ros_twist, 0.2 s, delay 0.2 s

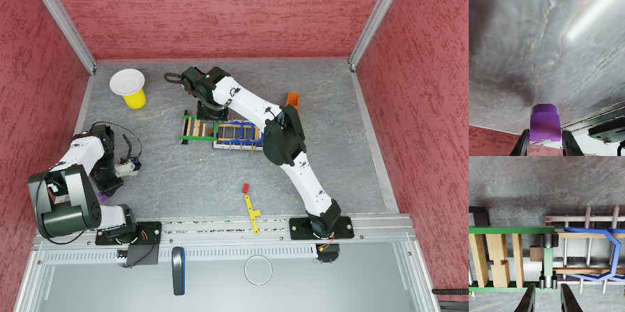R 359 32 108, 20 -1 -98, -8 -100 -1, 26. L 133 386 50, -21 27 -94, -77 -64 -1, 30. Camera -195 -17 917, 46 -2 -89, -3 -100 0

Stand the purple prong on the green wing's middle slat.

right_twist: {linear: {x: 0.000, y: 0.000, z: 0.000}, angular: {x: 0.00, y: 0.00, z: 0.00}}
right_gripper: {position: 0.027}
left_twist: {linear: {x: 0.003, y: 0.002, z: 0.003}, angular: {x: 0.00, y: 0.00, z: 0.00}}
left_gripper: {position: 0.000}
